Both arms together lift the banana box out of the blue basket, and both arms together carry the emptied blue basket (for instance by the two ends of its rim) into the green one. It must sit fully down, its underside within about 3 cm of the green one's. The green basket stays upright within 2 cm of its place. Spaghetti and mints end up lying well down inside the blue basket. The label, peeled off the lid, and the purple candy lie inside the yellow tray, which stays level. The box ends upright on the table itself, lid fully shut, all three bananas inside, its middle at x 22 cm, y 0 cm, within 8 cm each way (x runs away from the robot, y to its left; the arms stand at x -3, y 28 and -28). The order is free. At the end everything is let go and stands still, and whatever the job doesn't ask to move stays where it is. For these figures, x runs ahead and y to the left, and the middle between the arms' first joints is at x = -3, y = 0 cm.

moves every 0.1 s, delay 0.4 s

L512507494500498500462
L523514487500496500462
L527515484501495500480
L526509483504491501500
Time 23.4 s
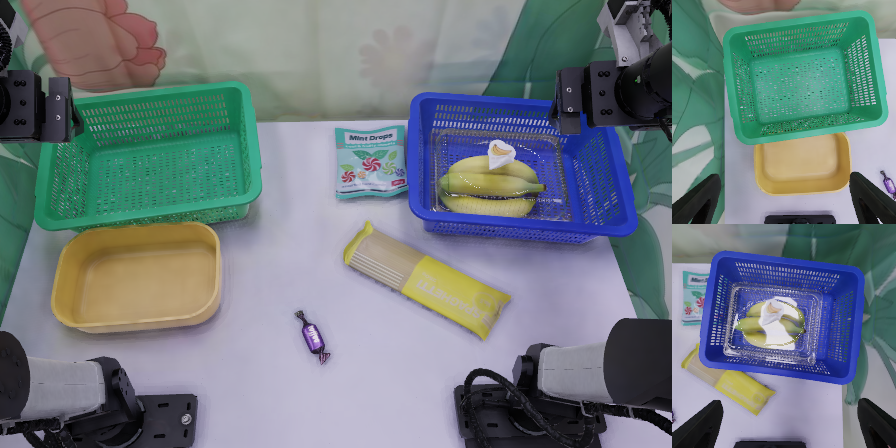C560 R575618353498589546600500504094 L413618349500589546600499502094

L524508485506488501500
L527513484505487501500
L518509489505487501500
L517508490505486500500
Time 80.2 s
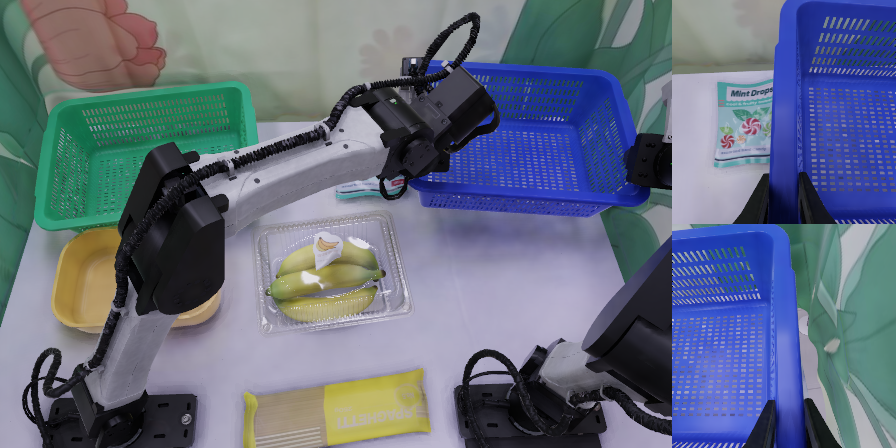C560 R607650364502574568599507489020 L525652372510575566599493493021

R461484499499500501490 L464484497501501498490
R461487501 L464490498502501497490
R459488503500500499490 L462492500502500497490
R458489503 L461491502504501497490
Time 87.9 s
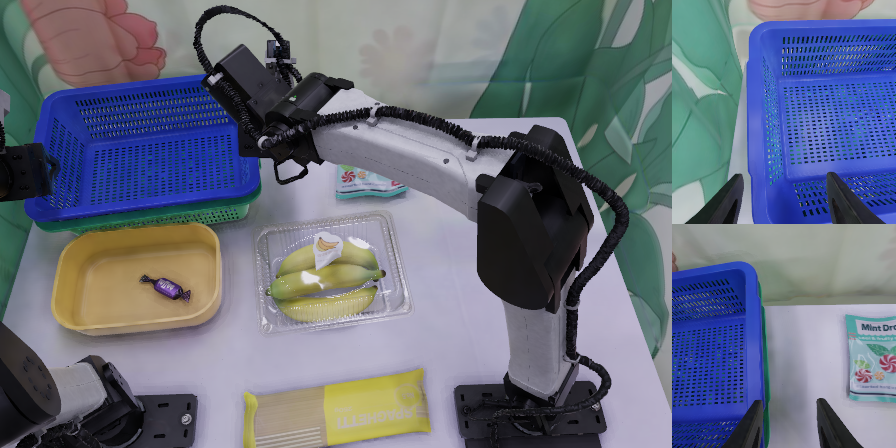C560 R480649375487575565599512506035 L394650358500575566600495505071

R532496494495496510500 L526495473490515505500
R524494497496497509500 L520495477492512505500
R521493497497496509500 L519496476491512505500
R522496496496495510500 L519497473490512506500
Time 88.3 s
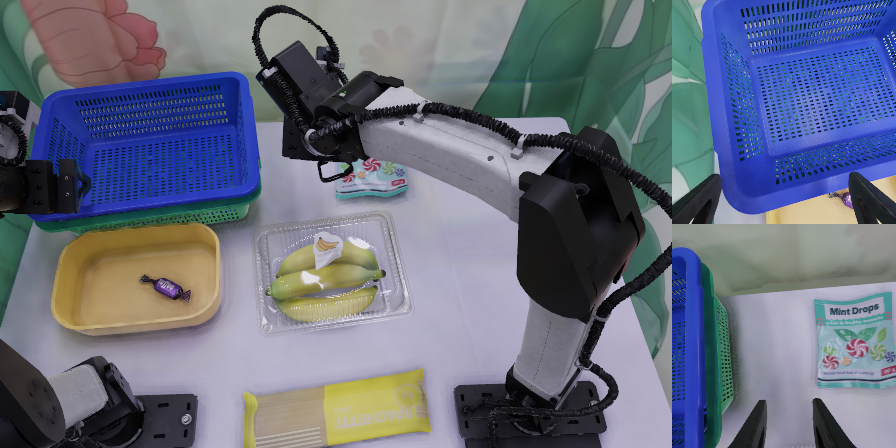C560 R493654375487580559599515501032 L402651352508580560600496492093

R530500493495495510500 L522497470489514507500
R524496496496496509500 L516497474491511506500
R521495496497495509500 L515497473490510506500
R521496495496494510500 L516498472489511507500
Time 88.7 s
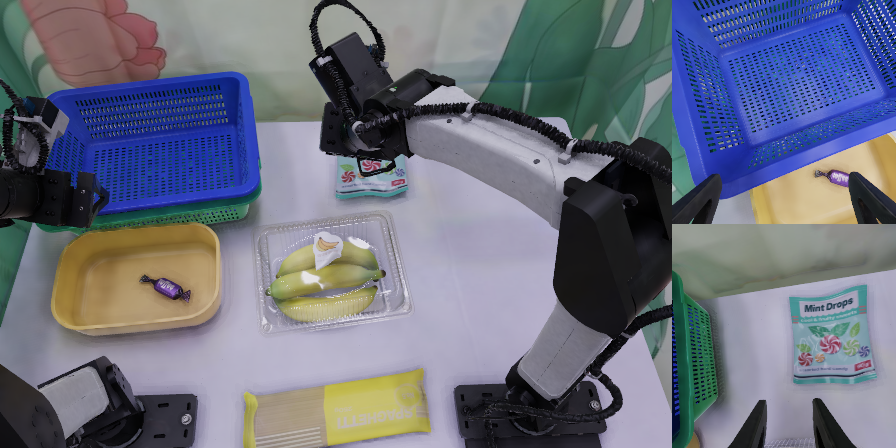C560 R505655375485582555598521497032 L410650348513583554598498479093

R528500494495495510500 L521498470489513507500
R522497495497495509500 L515497474490510506500
R520497494497494509500 L514497472490510507500
R521498492496493510500 L516498470490511508500
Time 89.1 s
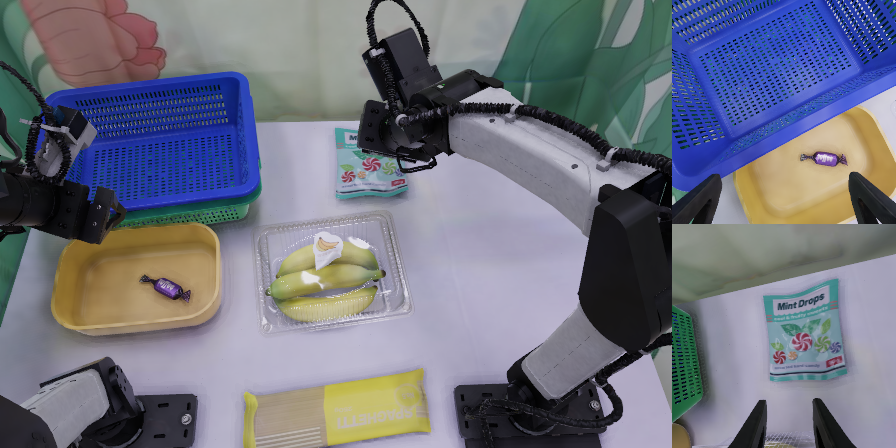C560 R517656375482584552596526493032 L418650342517586548594500466093

R528499492495494510500 L521498467489513508500
R522498492496495509500 L513497472491509507500
R518499489495493509500 L514498470490509508500
R517501487494492509500 L518499467490510509500
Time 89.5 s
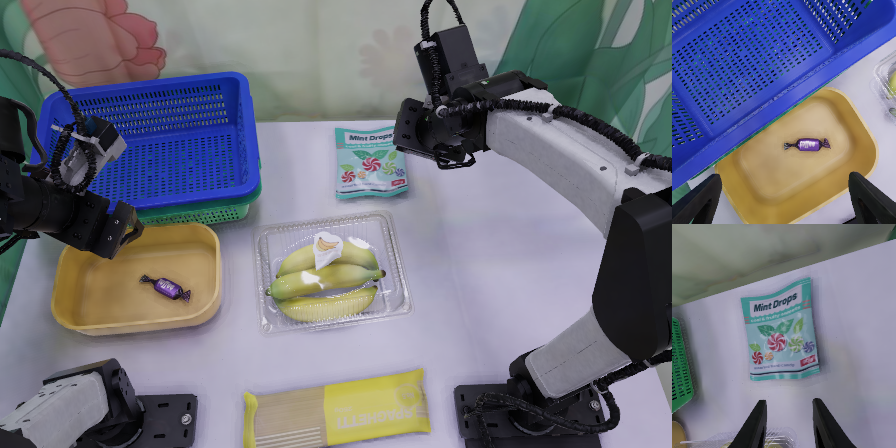C560 R529658376478585548594531488032 L425650337520589540589501454093

R519501487494493509500 L522499465489512509500
R511501488495494507500 L521499463490510509500
R496500488496492506500 L520499464490508510500
R488499489497491506500 L521500463491509510500
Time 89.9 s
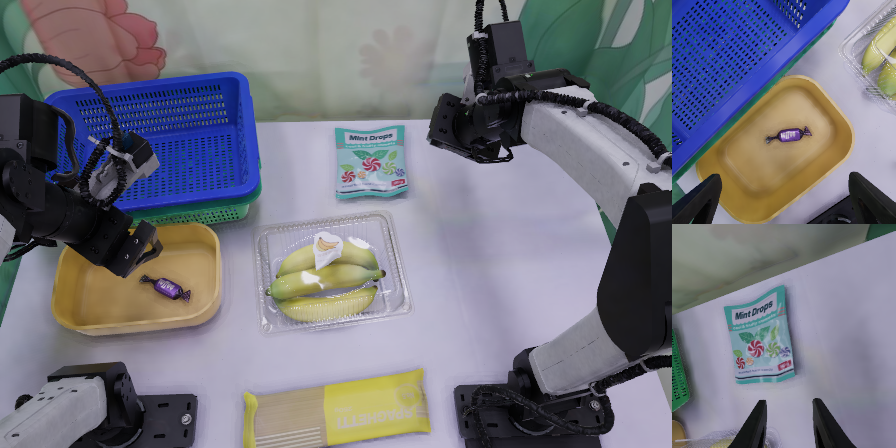C560 R541658378475585547592536485032 L434650331522592532581502441093

R488499490497492505500 L509499473493503509500
R489499491497494505500 L507499475494502510500
R489499491497494504500 L511500475495503511500
R492499493498496504500 L520500470495507511500
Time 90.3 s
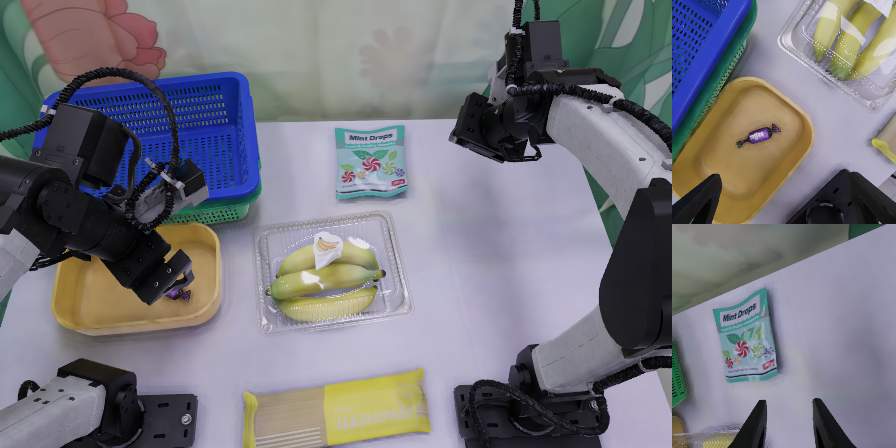C560 R548659377473585545591538483032 L447650323523595522567501426093

R494498496499497503500 L511501479495503510500
R496497498 L510502482496501511500
R498497500 L512502481498501511500
R500497501 L520502476498506512500
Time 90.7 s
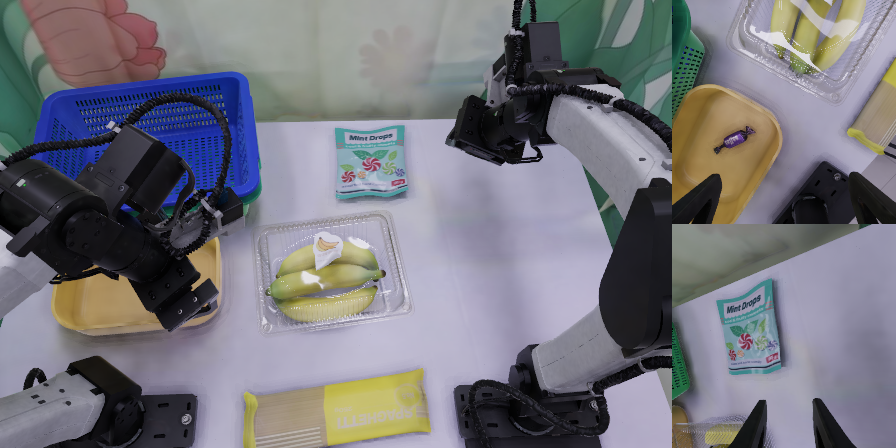C560 R546659376469585542591540486032 L456651314522596515557500418093

R501497501 L513501484499503510500
R501497502 L514500487500502510500
R501498502 L517501486501503510500
R501498502 L524501481501507510500
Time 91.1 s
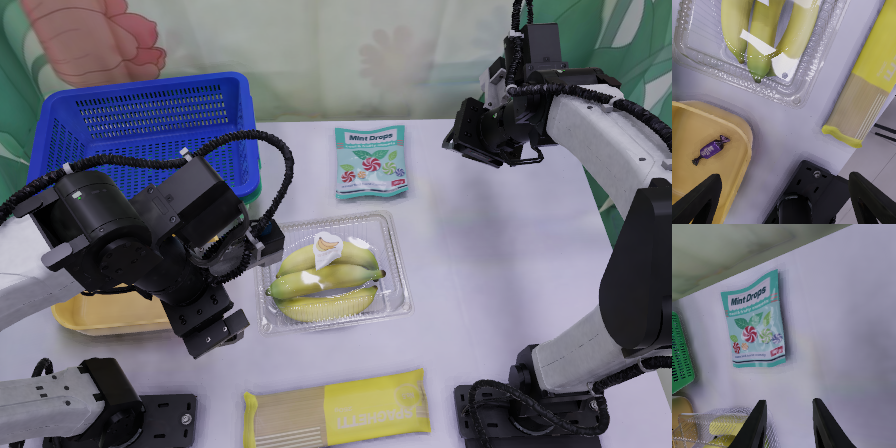C560 R545659374466585540590542487032 L465652306519598508547498412093

R501498502 L517501488502504509500
R501498502 L519501489503504508500
R501498502 L523500488503505507500
R501498502 L530502483503508508500
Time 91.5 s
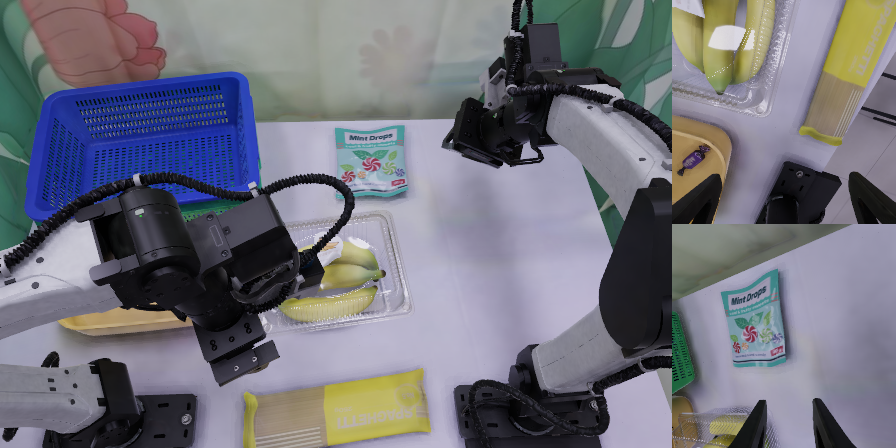C560 R545659374466585540590542487032 L473654298514599503539497408093

R501498501 L523502490503506507500
R501498502 L522506490503506506500
R500498501 L523509489502507506500
R500498501 L528513483502509507500
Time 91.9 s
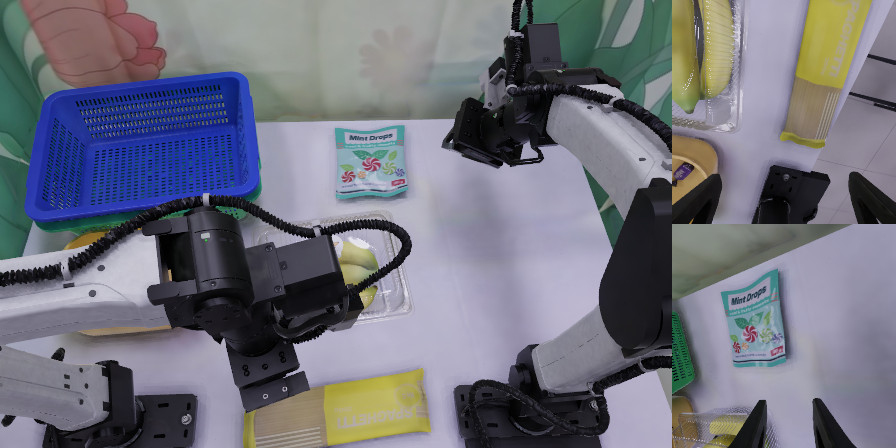C560 R545659374466585540590542487032 L482655291508600500530497405093

R500498501 L522511489502507506500
R501499502 L514520495503504505500
L508527499503502504500
L505534499502502505500
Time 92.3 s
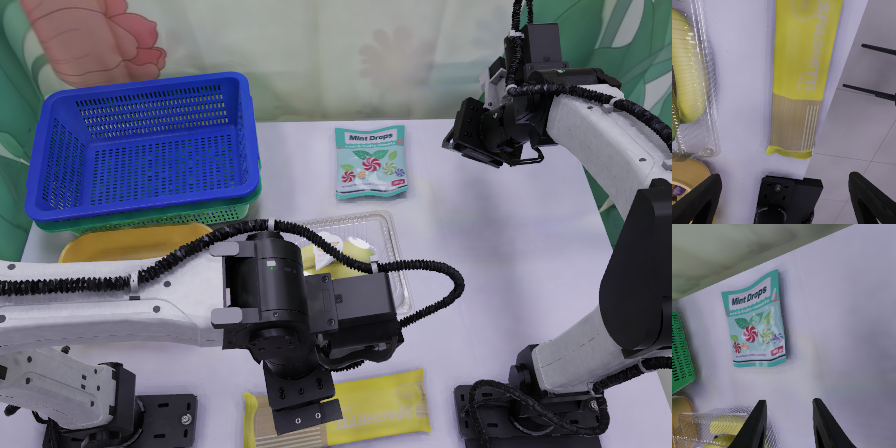C560 R545659374466585540590542487032 L490658286504600498521497402093

L501538500502502507500
L499534502502501506500
L498527502502501505500
L496523503502501505500
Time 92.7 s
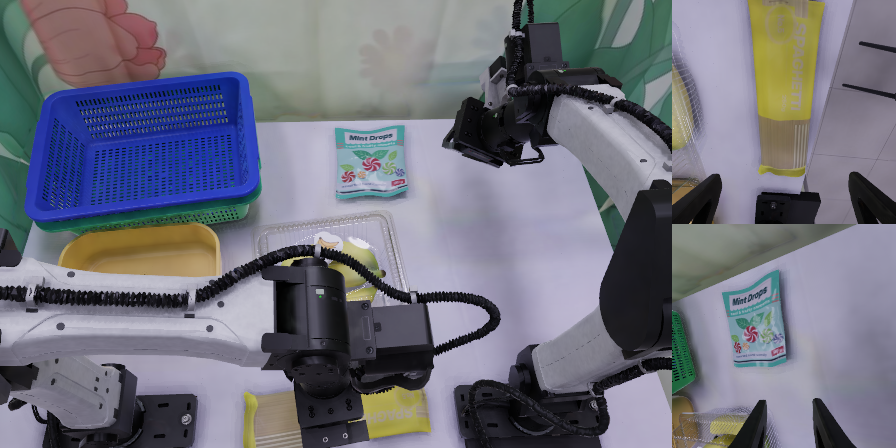C560 R545659374466585540590542487032 L497663283505600498516497401093

L495521503502501505500
L493520503502501506500
L492519503502501506500
L492518503502500507500
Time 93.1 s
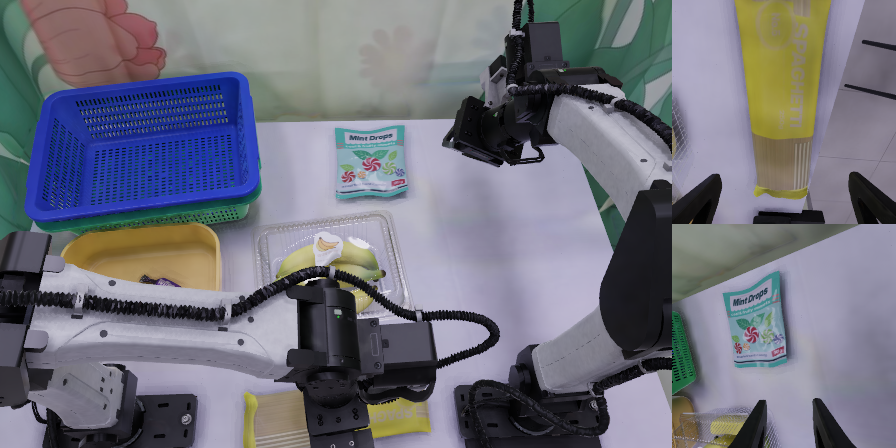C560 R545658374466585540590542488032 L499671282504600498515497401093

L491518503502500507500
L491517503502501507500
L490515503502501507500
L490512503502501507500
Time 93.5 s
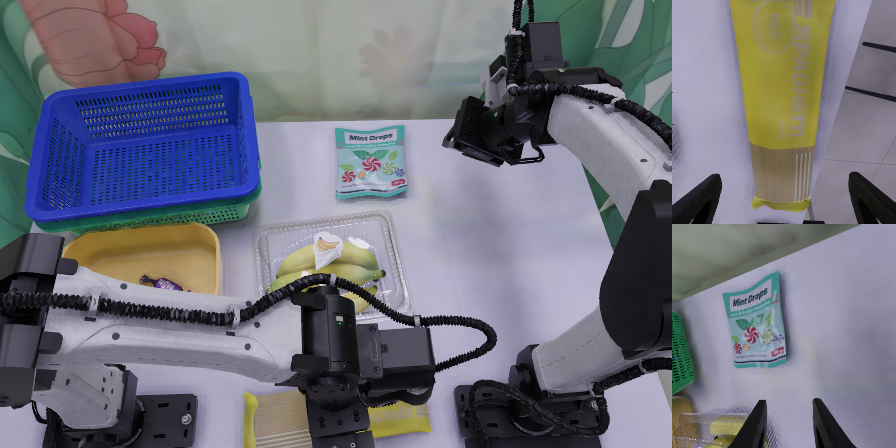C560 R545658375466585540590542487032 L499675282505600498515497401093

L490510503502500507500
L489510503502500508500
L488510503502501508500
L488510503502501508500
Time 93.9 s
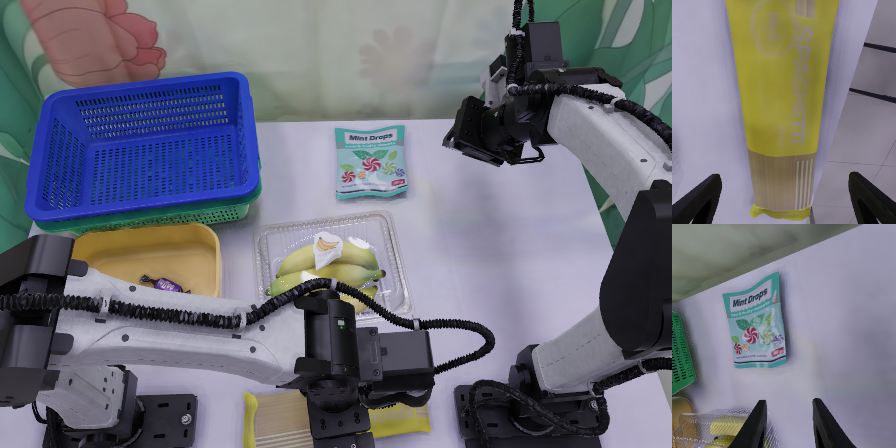C560 R545658375466585541590542488032 L500677282505600498515497401093

L489508503502501507500
L491504503502500505500
L492502502502500504500
L493501502502500504500
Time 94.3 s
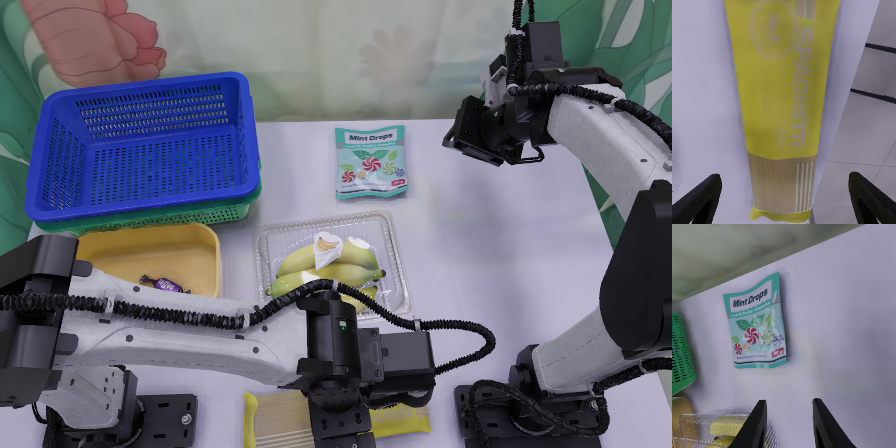C560 R545658375466585541590542488032 L500678282505600498515497401093

L493500502502500503500
L495500502
L498499502
hold
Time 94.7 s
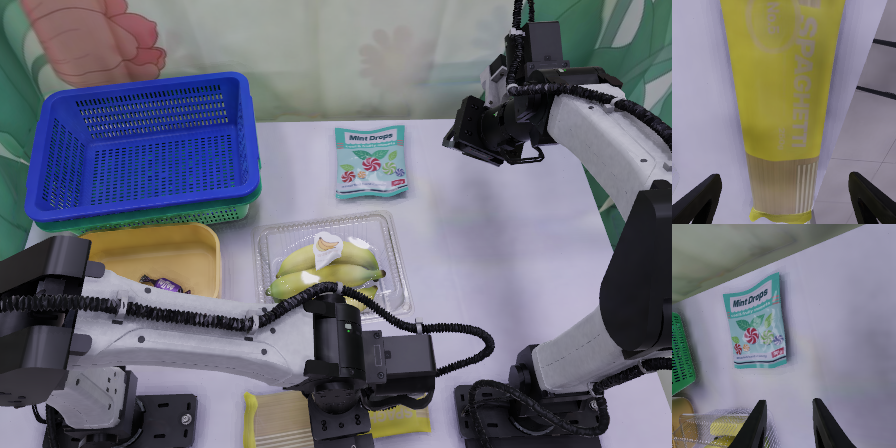C560 R545658375466585541590542488032 L499680282502600498515498401093

hold
hold
hold
L503505500
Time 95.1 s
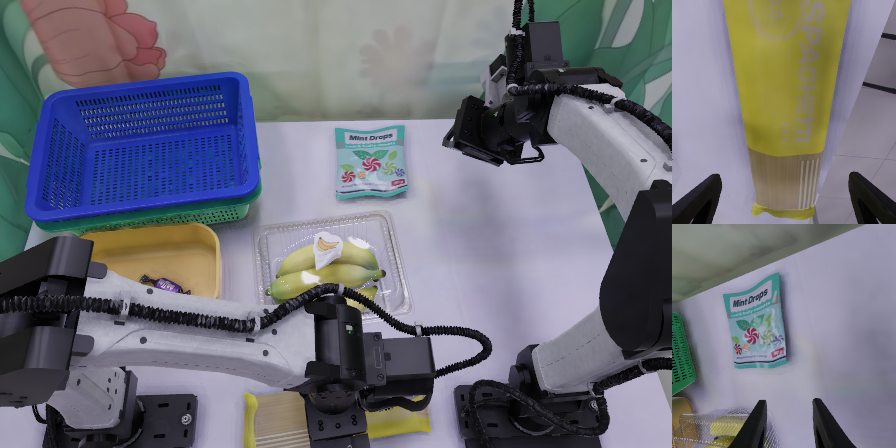C560 R545658375466585541590542488032 L497680283499600499515500401093

L506511501
L507517501
L510521502
L512520502500499497500
L513517502500499495500
L513515502500499495500
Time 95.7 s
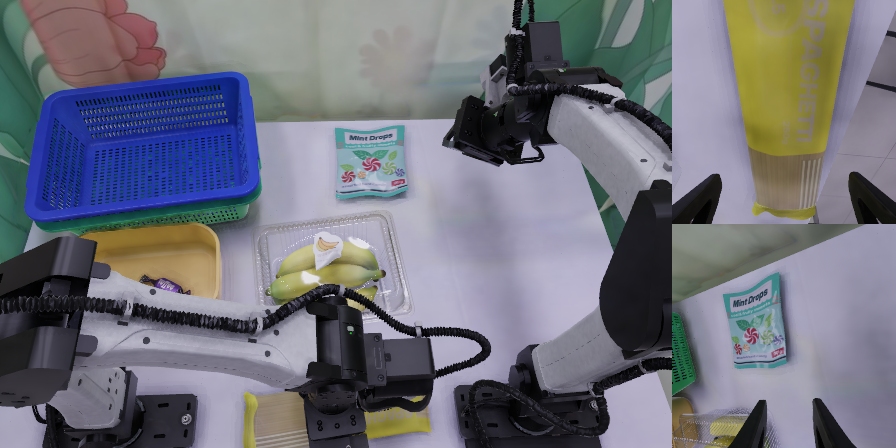C560 R545658375466585541590542488032 L497681283497600500515500401093

L512510502500500495500
L512509502500500495500
L511509501500500495500
L510511502500499496500
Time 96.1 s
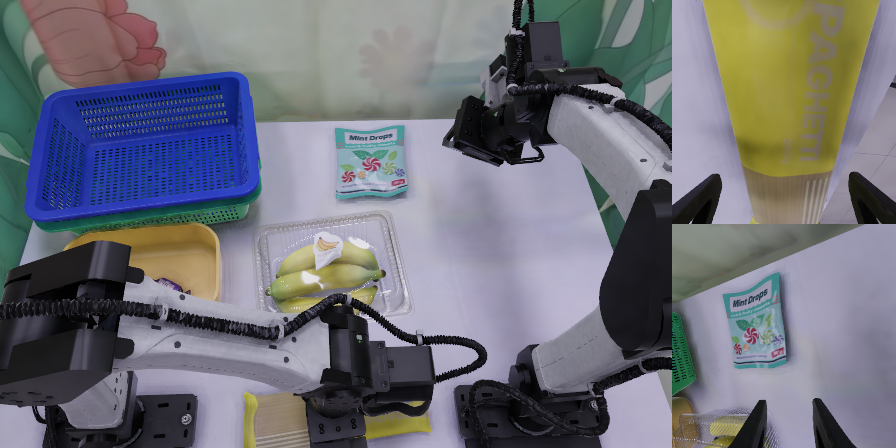C560 R545658375466585541590542488032 L496687283495600500515500401093

L510512502500499496500
L510510502500499496500
L510507501500500495500
L511504501500500495500
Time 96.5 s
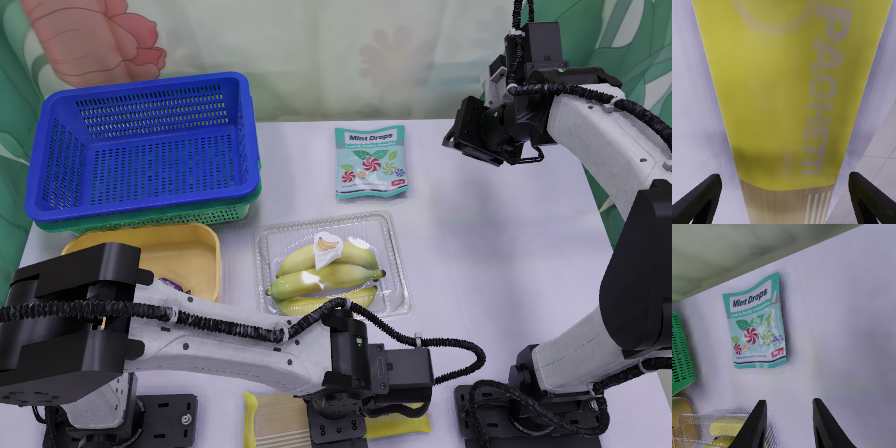C560 R545658375466585541590542488032 L497689283496600500515500401093

L510503502500499496500
L510502502500499496500
L510502502500499496500
L508502501500500497500
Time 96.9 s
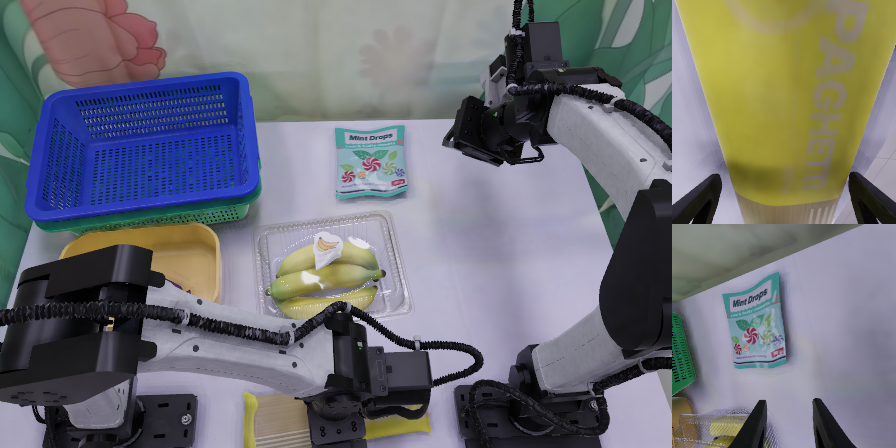C560 R545658375466585541590542488032 L497691283496600500515500401093

L506501500
L503500500
hold
hold
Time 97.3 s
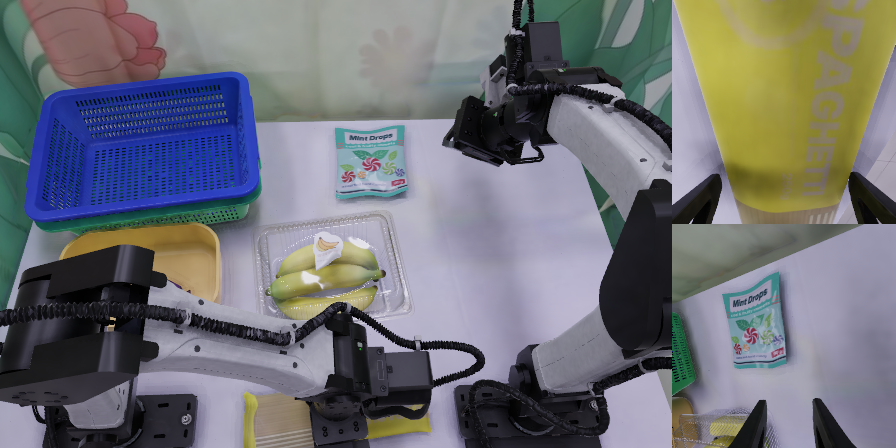C560 R545658375466585541590542488032 L498692283498600500515500401093

hold
hold
L501499500500500500473
L501499500500500500473
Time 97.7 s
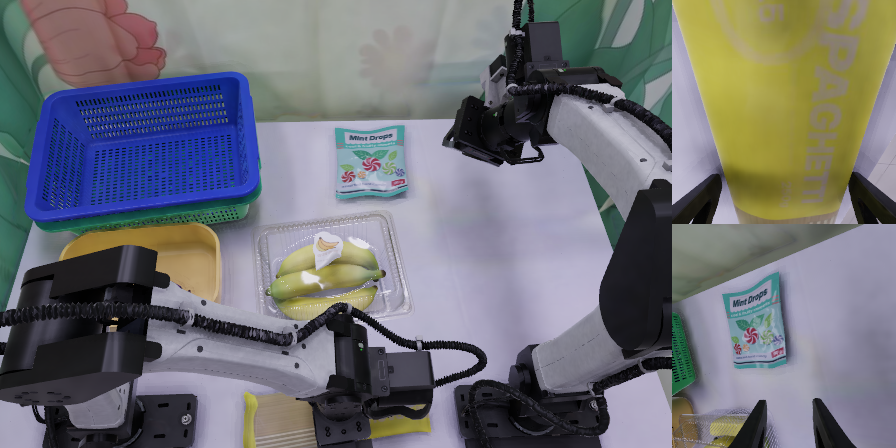C560 R545658375466585541590542488032 L499692283499600500515500401093

L501499501500500500485
L501499500500500500486
L501499500500500500486
hold
hold
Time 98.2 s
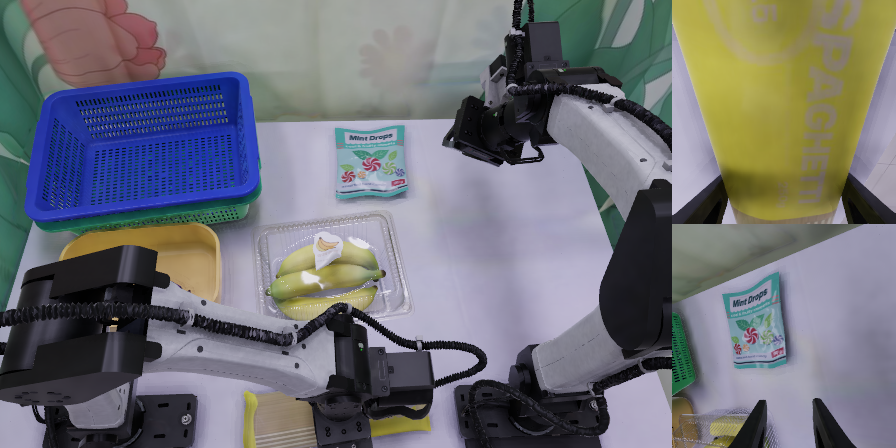C560 R545658375466585541590542487032 L499692283499600500514500401080

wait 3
L497483500
L493466500
L488444501
L483426501
L476418507
L466420514
L457441523
L454458528499501504490
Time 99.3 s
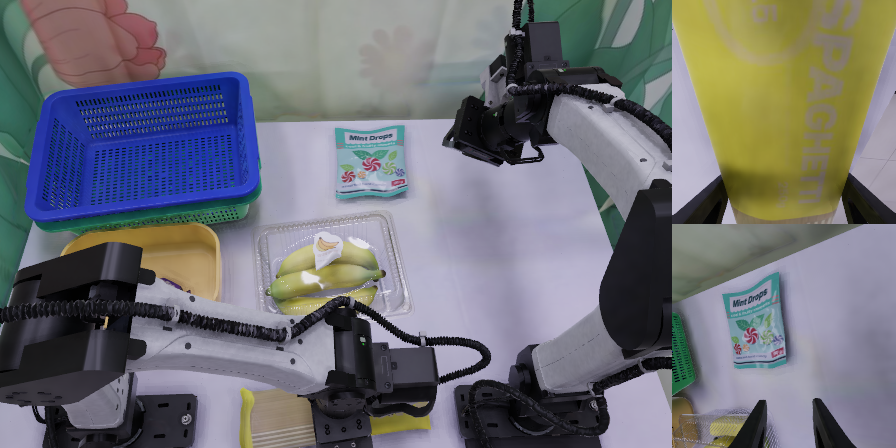C560 R545658375466585541590542487032 L499685283498600500514500401081

L455469529499502504490
L467477519499503502490
L470481519499505501490
L470484523500505500490
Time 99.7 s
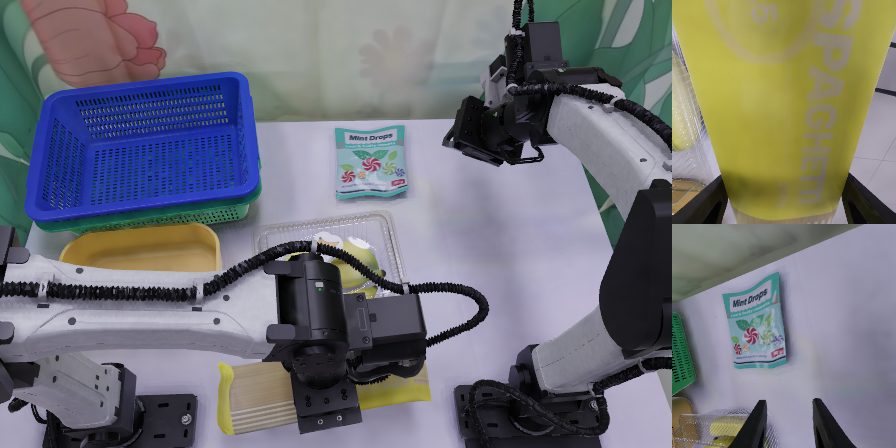C560 R545658375466585541590542487032 L494664288502600500517500401081

L467485530500504499490
L472487522500504498490
L470490520500506499490
L468493521499506500490
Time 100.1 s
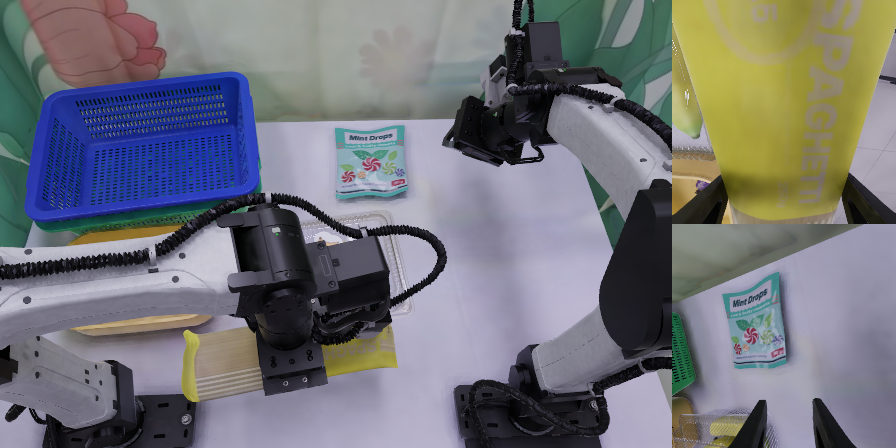C560 R545658375466585541590542487032 L484659296498600499518500402081

L464494526499505501490
L470495517498505501490
L471495515498507500490
L470494518498507500490
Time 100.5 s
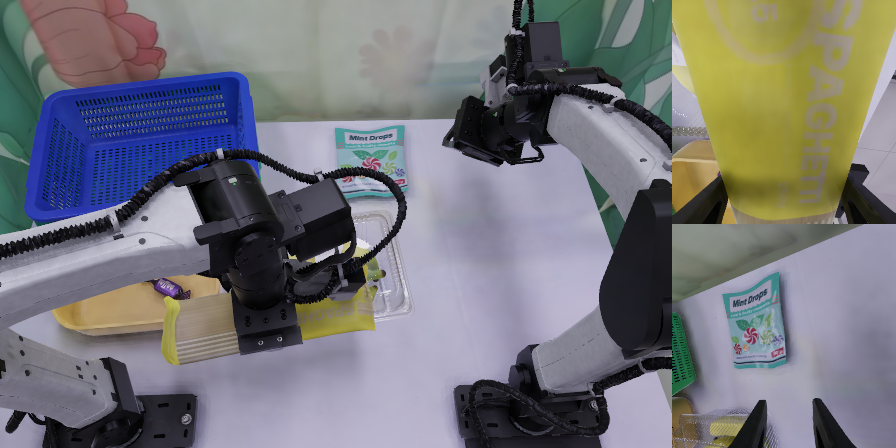C560 R545658375466585541590542487032 L478656307500600501518501402081

L467493524499505499490
L475493516499505499490
L478491516499507499490
L478490520499507498490
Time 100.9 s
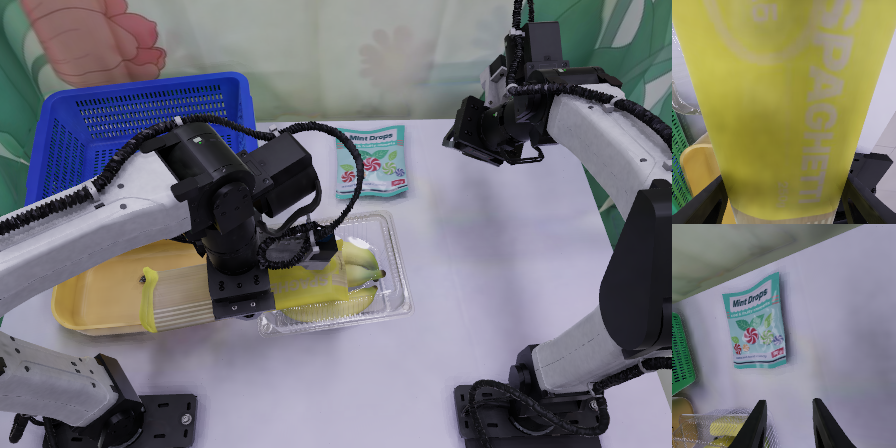C560 R545658375466585541590542487032 L469656316499600500518501402081

L474490528499505498490
L481493520499505499490
L483494519499506499490
L483493522499507499490
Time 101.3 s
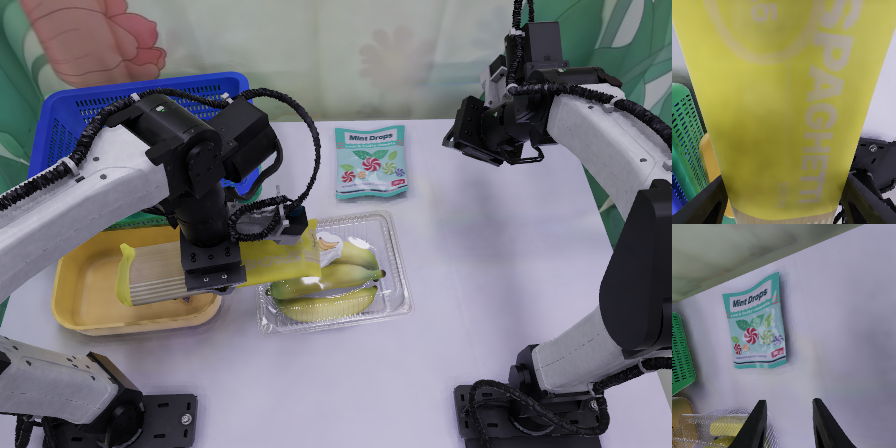C560 R545658375466585541590542487032 L461655325498600500518500402081

L478492530499505498490
L483493522499504498490
L484494521499505498490
L484494523499505498490
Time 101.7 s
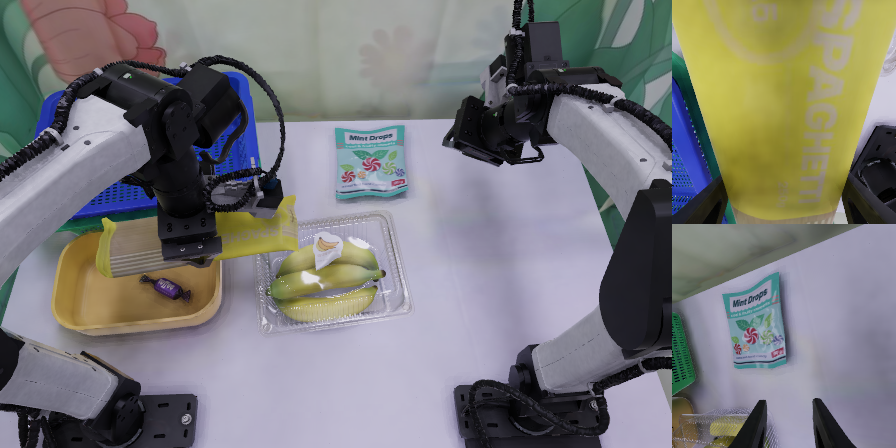C560 R545658375466585541590542487032 L453654334498600500518500402081

L481493531499505498490
L485495522499504498490
L487495521499504498490
L486494523499504498490
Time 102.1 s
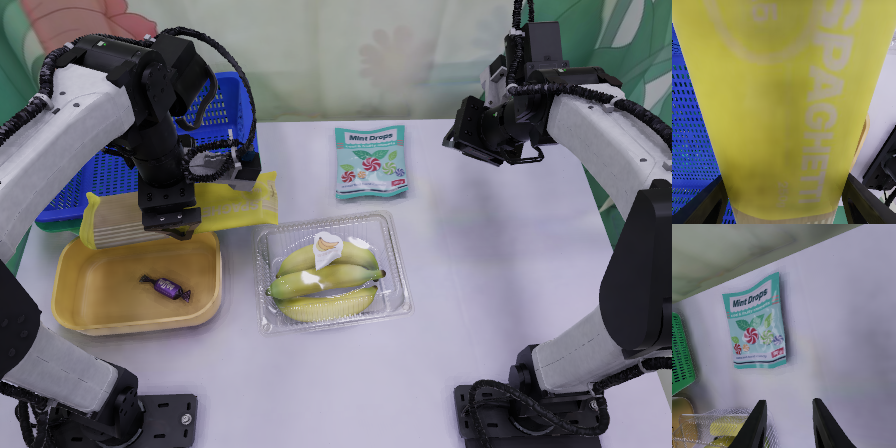C560 R545658375466585541590542487032 L446653344498600500517500402081

L484493531499504498490
L486495523499503498490
L487496520498503498490
L487495521498504498490
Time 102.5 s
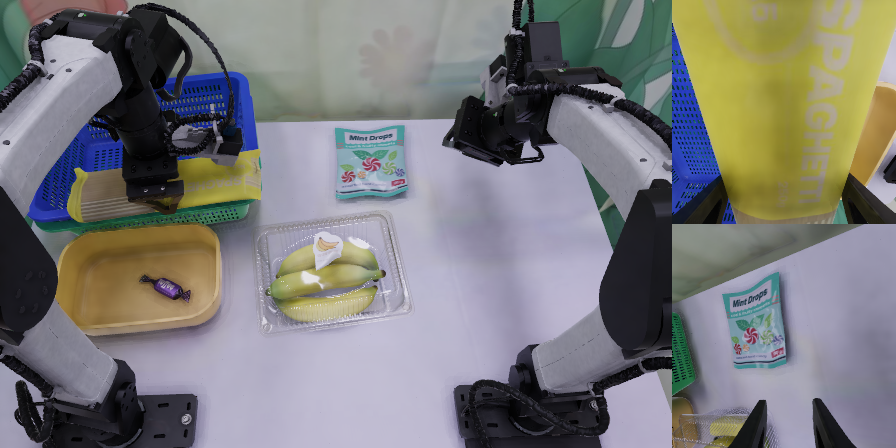C560 R545658375466585541590542487032 L440653354498600500517500401081

L484494529498503498490
L486495521498502498490
L487501518498502498490
L488506517497503498490
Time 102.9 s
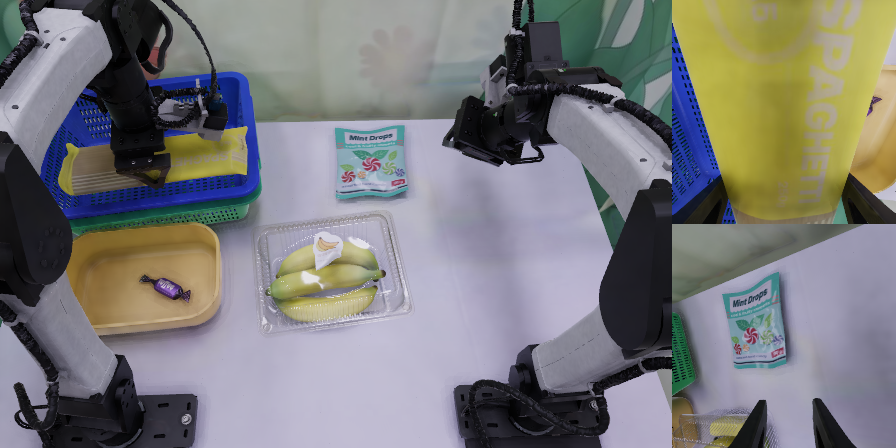C560 R545658375466585541590542487032 L434653365498600500516501401081

L488508522497503498490
L489520519498502498490
L493529510498502498490
L498528505499502498490
